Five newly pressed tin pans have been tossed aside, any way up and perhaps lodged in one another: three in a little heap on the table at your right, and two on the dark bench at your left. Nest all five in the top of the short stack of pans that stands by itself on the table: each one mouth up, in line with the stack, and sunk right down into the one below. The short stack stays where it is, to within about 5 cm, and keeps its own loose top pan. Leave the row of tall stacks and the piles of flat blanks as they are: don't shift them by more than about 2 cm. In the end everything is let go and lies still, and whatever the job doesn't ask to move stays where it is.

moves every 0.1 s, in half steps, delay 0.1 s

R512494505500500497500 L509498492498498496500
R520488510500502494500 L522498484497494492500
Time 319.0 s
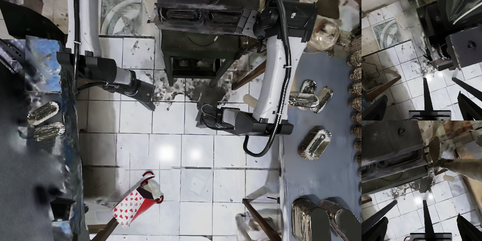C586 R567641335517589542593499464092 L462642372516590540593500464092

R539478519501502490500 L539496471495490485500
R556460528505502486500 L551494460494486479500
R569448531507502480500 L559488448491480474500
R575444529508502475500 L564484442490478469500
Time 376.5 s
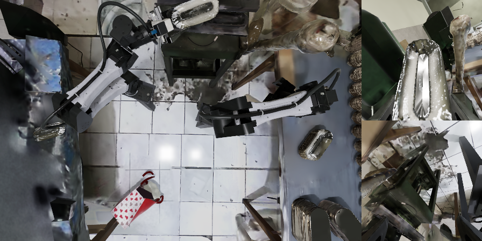C586 R594678290494593537445528421091 L513639342596492528528553420067

L568528469499524523490
L568526469499524523490
L566528470499522523490
L566526470499522523490
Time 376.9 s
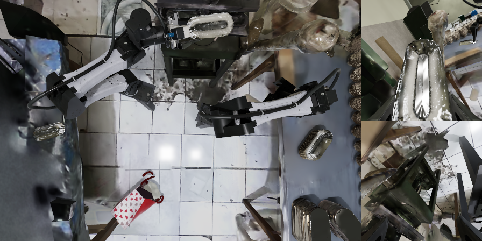C586 R594678290494593537445528421091 L524644337599506515510552415067

L566524470497520521490
L568524469497518521490
L568528469497518521490
L565524469500518518490
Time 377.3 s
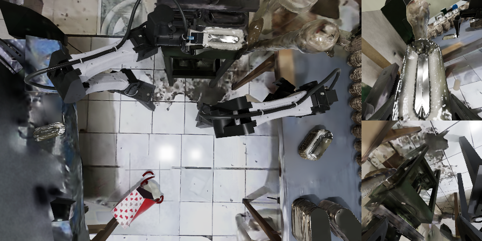C586 R594678290494593537445528421091 L537651332598522503492548413067

L563526471500516518490
L563530468498516520490
L562532466498514517490
L562532466498514517490
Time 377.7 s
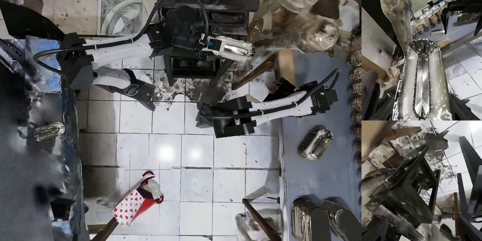C586 R594678290494593537445528421091 L549658326593535493477543413067

L559536467498514517490
L559538467498514517490
L557540465500512516490
L557542462500512516490
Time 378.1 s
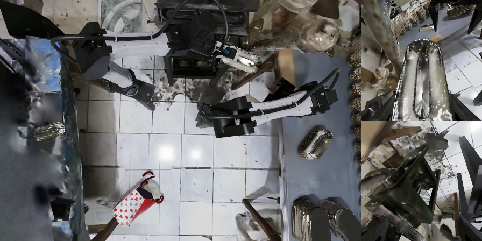C586 R594678290494593537445528421091 L559664321588544486467539414067

L554544463500512516490
L553546464500512516490
L550550461500510516490
L549550460500510516490
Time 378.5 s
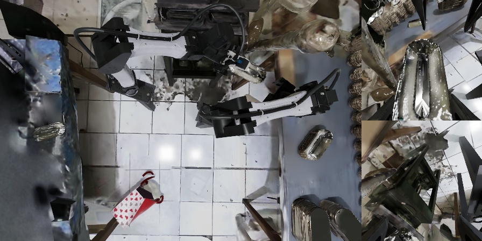C586 R594678290494593537445528421091 L568673314582553481458535416067

L546552460500510516490
L542550465499508513490
L528536474501506508490
L521532476499506507490
